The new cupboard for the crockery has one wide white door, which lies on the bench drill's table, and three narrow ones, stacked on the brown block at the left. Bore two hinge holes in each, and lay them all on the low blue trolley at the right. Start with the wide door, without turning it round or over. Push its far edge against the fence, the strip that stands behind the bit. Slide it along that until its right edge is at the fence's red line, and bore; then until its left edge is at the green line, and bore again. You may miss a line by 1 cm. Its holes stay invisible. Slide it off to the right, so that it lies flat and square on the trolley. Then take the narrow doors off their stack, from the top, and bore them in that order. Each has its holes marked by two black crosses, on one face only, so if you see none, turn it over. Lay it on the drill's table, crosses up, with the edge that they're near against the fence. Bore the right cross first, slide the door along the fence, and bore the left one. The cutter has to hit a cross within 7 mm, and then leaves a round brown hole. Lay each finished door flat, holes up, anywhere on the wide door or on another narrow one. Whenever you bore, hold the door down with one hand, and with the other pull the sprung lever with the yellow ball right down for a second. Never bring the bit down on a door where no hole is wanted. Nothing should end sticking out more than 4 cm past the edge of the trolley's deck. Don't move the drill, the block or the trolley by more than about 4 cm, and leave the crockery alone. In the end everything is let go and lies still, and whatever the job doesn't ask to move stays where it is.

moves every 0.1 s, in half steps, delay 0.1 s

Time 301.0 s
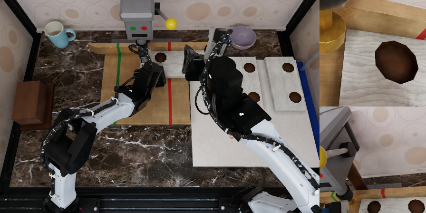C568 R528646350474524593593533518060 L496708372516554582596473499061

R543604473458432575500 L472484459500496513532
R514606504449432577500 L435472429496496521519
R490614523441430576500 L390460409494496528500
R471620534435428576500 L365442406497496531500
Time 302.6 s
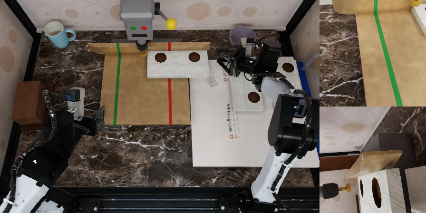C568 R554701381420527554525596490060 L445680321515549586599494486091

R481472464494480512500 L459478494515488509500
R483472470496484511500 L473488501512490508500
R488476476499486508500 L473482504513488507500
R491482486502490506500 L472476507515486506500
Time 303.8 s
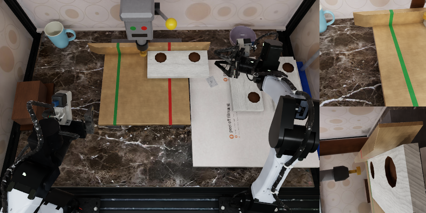C568 R551697376414523545520597489060 L439675319509543590600499491091

hold
hold
R504506505510500502494
R508512509518498506494
R515544509516500510500
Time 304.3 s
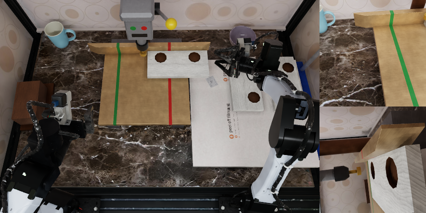C568 R551695377414521546520598492056 L438675319508542590600499491091

R520588502506500513500
R507616492491500515500
R492616483484498513500
R472572484490496513500
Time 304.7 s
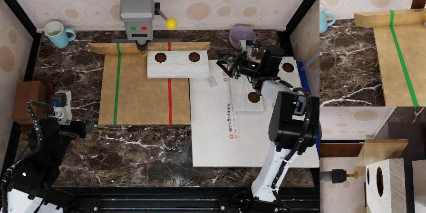C568 R554704378414515548516599497055 L438675319508542590600499491091

R461538487499496514500
R450526489502496512500
R436528488498496510500
R430532487494496505500
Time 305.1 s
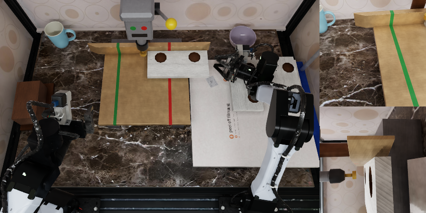C568 R551706378413510548511599499055 L438675319508542590600499491091

R433536490491500505500
R448540493490502503500
R461542493490504503500
R474540493491504502500
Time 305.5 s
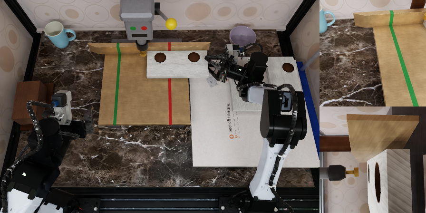C568 R542705378412509546510600499055 L439675319509542590600499491091

R481540492491502502500
R484538490494502505460
R485538491495502509460
R485534491499500511465
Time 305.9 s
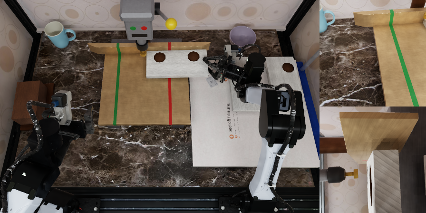C568 R541706378412509547509600498027 L439675319508543590600499491091

R485526491500500513482
R484520487500498510483
R483516485501496507483
R498498476502498506490
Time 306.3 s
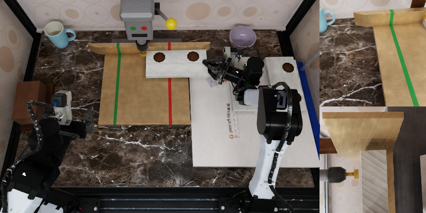C568 R541708378412505547505600499018 L438675319508543590600499491091

R514484466505500506490
R535460433503510507490
R553432403505518509490
R562410386503528510490
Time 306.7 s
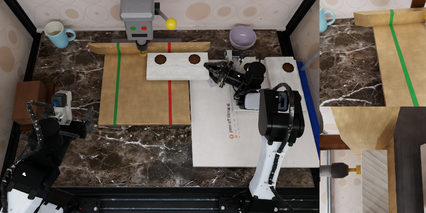C568 R543707372413504549503600497018 L438675319508543590600499491091

R560392390512536511490
R563392400513550507490
R571406404509562505490
R587438414500578500490
